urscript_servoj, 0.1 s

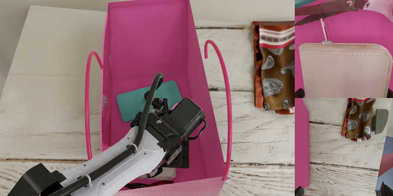R joints -13 78 99 -84 -6 -12, 281 -257 303, 47 4 -88, 10 -99 1, 92. L joints -47 104 66 -45 -7 -40, 270 18 29, 19 0 -98, -3 -100 -1, 90. Camera 56 36 802, 42 1 -91, 2 -100 0
servoj([-0.2231, 1.3559, 1.7344, -1.4715, -0.1009, -0.2138]) # right
rq_move(0) # right
servoj([-0.8225, 1.8153, 1.1538, -0.7771, -0.1220, -0.6946]) # left
rq_move(4) # left

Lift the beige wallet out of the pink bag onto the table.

servoj([-0.8204, 1.8234, 1.1373, -0.7465, -0.1211, -0.6924]) # left
rq_move(1) # left
